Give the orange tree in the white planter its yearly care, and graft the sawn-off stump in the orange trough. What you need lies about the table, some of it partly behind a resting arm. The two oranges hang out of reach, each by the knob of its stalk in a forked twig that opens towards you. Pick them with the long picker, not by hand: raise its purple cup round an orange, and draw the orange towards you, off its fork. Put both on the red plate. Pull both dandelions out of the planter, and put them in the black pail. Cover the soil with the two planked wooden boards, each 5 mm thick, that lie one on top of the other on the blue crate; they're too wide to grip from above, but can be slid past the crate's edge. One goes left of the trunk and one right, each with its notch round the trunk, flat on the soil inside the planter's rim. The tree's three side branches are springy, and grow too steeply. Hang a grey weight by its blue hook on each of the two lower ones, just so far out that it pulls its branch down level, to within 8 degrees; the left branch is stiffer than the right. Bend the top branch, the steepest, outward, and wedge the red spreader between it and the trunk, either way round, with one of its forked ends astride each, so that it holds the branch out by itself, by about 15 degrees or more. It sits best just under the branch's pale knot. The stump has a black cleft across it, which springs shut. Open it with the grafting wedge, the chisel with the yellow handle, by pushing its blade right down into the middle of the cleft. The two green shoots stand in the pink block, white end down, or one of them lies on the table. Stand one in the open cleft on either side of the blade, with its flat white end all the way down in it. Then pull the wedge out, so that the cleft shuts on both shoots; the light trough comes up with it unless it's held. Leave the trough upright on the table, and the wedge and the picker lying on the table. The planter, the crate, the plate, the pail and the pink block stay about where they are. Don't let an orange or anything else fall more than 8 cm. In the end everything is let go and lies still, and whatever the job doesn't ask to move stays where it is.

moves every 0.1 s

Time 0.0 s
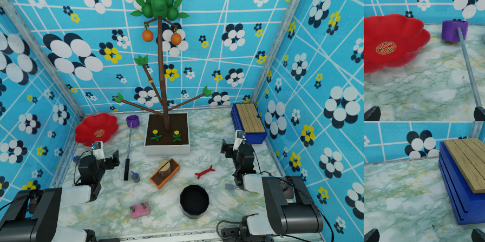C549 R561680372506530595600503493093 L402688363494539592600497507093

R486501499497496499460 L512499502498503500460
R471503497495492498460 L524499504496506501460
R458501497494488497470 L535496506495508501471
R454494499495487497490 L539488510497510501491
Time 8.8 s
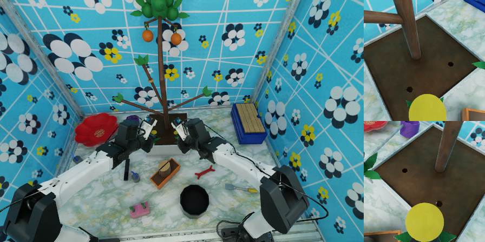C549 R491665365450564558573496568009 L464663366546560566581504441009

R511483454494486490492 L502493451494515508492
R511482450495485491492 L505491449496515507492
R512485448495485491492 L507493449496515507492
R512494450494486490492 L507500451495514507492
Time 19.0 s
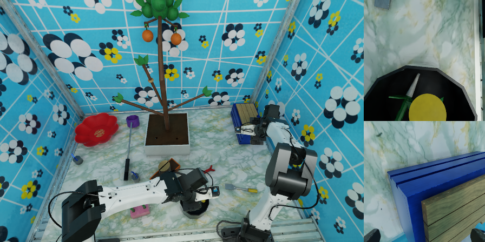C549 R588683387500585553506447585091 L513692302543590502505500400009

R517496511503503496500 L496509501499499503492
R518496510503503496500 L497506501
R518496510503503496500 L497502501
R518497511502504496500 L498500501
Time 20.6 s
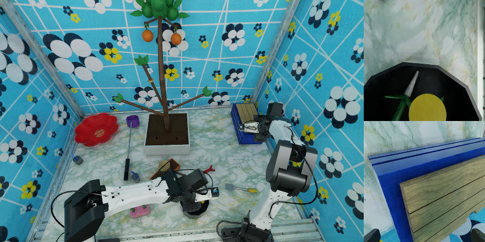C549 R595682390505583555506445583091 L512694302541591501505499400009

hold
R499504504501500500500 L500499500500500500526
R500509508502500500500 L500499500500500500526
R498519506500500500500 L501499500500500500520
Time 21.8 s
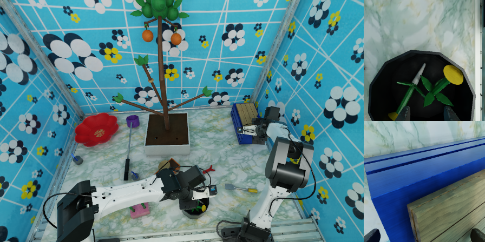C549 R596690392505584555507445583091 L508686303540591505504504400034

R491532463487500504500 L480464519517508493512
R491532455485500504500 L478476522519510493512
R491532449484500504500 L470483524523511492507
R491532442482500505500 L470479526526512490500
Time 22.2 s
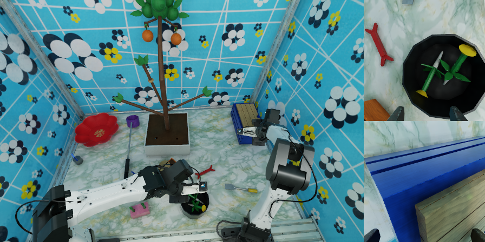C549 R596690390506582557506442581092 L499681309546588515497519402045

R491532438481500505500 L471475525529514488500
R491533436480500505500 L474472525531514487500
R490533436479500505500 L474473525531515487500
R490534436479500506500 L474474524531515488500
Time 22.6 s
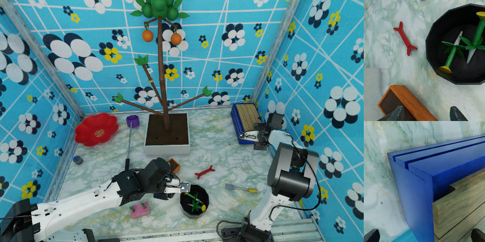C549 R596690383506582557507443582093 L487677316556578530490542410045

R489534437479500506500 L475473523531516488500
R488535439479500506500 L476472520531517487500
R488535443479500506500 L477471517531518487500
R487535447479500506500 L478470516532519487500
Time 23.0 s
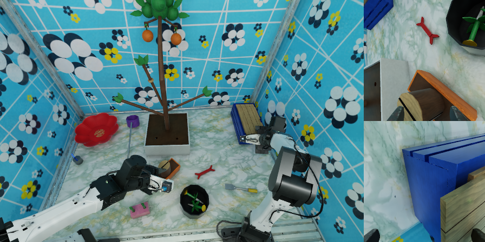C549 R596690379506582556507443582093 L476673324565564541486563424045

R487535450479500506500 L479469514532520487500
R487535452479500506500 L479469512532520487500
R489525465485499504500 L478469510533521487500
R491515476491498503500 L478469508533521488500
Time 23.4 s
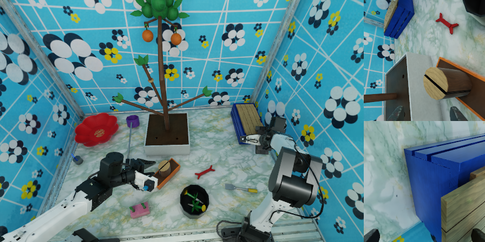C549 R596690378506582556507443582093 L465669332575546547487581442045

R491514477492498503500 L489473502527518490500
R492503487497498501500 L489473500527519491500
R493493496501497501500 L485474501528519491500
R493492496502497500500 L486481501523515492500
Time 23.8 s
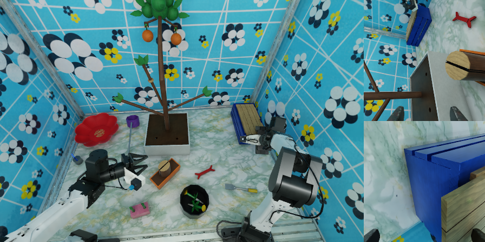C549 R596690378506582556507443582093 L457664337583529547489592462045

R491482499507498500500 L482483501524515492500
R490471501514499500500 L480482501527516492500
R489464508521499499461 L471482507530514493500
R489461516526499498461 L469482509532513496500
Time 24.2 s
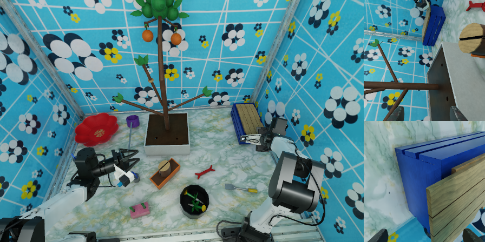C549 R596685379509576564507435576065 L448662343588514546495598480045

R491469517522499499478 L481481501528512498500
R490476513523499499500 L485486499521510498500
R486479509526498499500 L485491500514509497500
R482478505531498498500 L485498503508506497500
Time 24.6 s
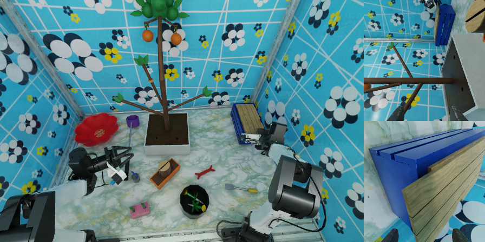C549 R596684381512563576506423563054 L441662347590504543498600495045

R481471507535497497500 L488500503505504498500
R483464510538498496500 L496494499505504499500
R484458510540498496500 L499492497505504500500
R484466508541499496500 L500493496503503500500
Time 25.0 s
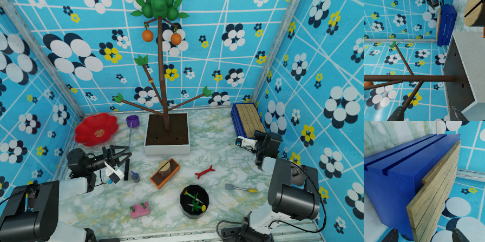C549 R592682381514540591503408540054 L439662348591501541500600498045

R484479505539499497500 L499496497502502500500
R487486502530499498500 L499497497
R490482501524499498500 L499497498
R493471502522500497500 L499498498
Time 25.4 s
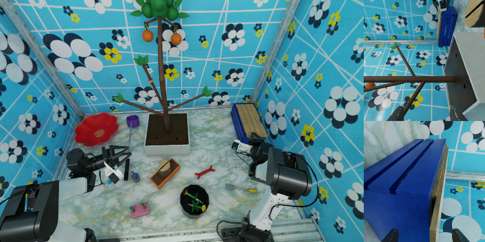C549 R589686382515521597502402521054 L439661347592501540500600499045

R492477501518499498500 L500498499
R491490498512499499500
R491495496509499500500
R492495496507499500500
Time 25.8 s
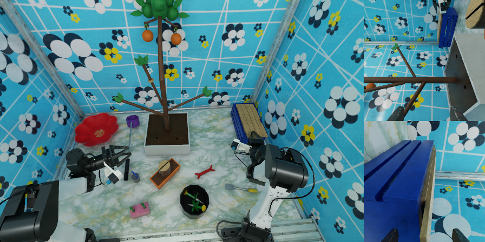C549 R589685383514512598501401512054 L439661347592500540500600499045

R491496496505499500500
R492498496504499501500
R492499496503499501500
R493499495503499501500
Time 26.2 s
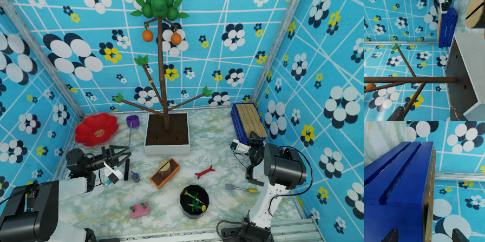C549 R588686383514511598501401511054 L439661347592500540500600499045

R493497495503499501500
R493495496503499500500
R493495496
R493496496
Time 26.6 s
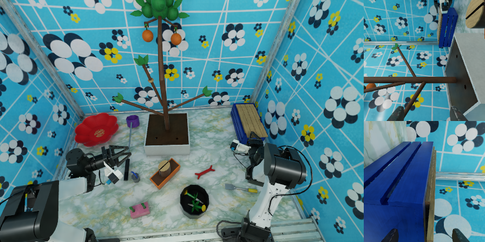C549 R588686383514510598501401510054 L439661347592500540500600499045

R493496496
R495496497
R497496498
R499497499
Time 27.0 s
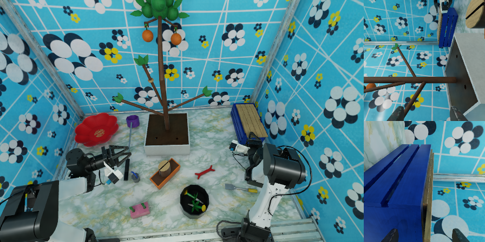C549 R586685382513509599501400509054 L439661347592500540500600499045

hold
hold
hold
hold
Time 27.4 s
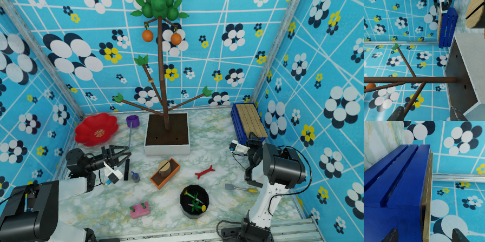C549 R586685382513508599501400508054 L439661347592500540500600499045

R500500501500500500470
R500500502500500500470
R500500503500500500483
R500500503
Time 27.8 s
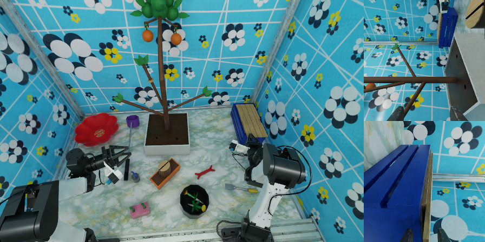C549 R586685382513508599501400508025 L439661347592500540500600499045

R500500503500500500475
R501500503500500500475
R501500503500500500491
R501507502497500501495
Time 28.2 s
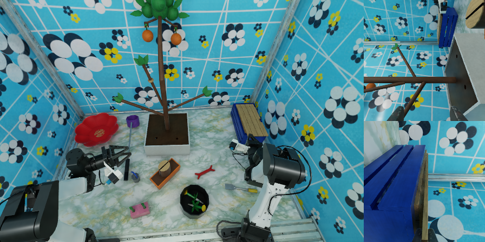C549 R586683383513505599500400505005 L439661347592500540500600499045

R501507501497500501495
R501508501497500501495
R501498500499499501495
R501488499501498501495
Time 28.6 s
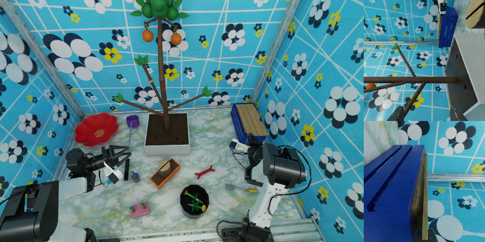C549 R586683383513505599500400505005 L439661347592500540500600499045

R501472498505497500495
R499457497509496500495
R489450492512491499495
R480445488514486498495
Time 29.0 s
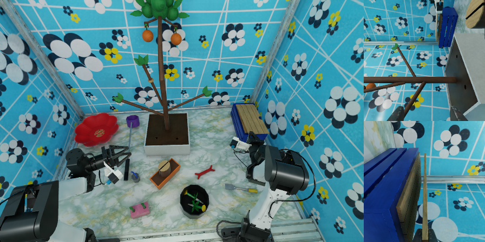C549 R585677383509504599501400503005 L439661347592500540500600499045

R468453480512481498495
R461463476510479498495
R460472475508479498495
R459476474507478498495
